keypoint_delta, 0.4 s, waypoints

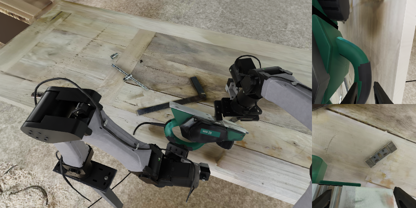R 260 610 376, -3 99 15, 100 3 -1, 92. L 91 662 274, 46 61 65, -21 78 -59, 27. Camera 705, 0 81 58, 100 0 0

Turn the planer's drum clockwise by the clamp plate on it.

R503507488504506481513498479 L498503503498500501497508496
